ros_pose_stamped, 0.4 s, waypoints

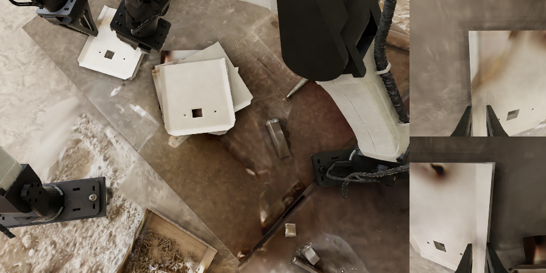R 323 117 24, 11 28 -95, -41 -86 -30, 16. L 381 232 22, -12 -28 -95, -41 -86 30, 17. Camera -10 2 516, 21 -1 -98, -12 -99 -1
right_pose: {position: {x: 0.3227, y: 0.1169, z: 0.0240}, orientation: {x: -0.964, y: 0.218, z: -0.021, w: 0.152}}
right_gripper: {position: 0.0164}
left_pose: {position: {x: 0.3814, y: 0.2324, z: 0.0218}, orientation: {x: 0.965, y: -0.215, z: -0.029, w: 0.150}}
left_gripper: {position: 0.0170}

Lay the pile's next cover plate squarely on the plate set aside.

right_pose: {position: {x: 0.3336, y: 0.1437, z: 0.0338}, orientation: {x: -0.954, y: 0.209, z: -0.049, w: 0.207}}
right_gripper: {position: 0.0155}
left_pose: {position: {x: 0.3635, y: 0.2129, z: 0.0244}, orientation: {x: 0.956, y: -0.219, z: -0.057, w: 0.187}}
left_gripper: {position: 0.0159}
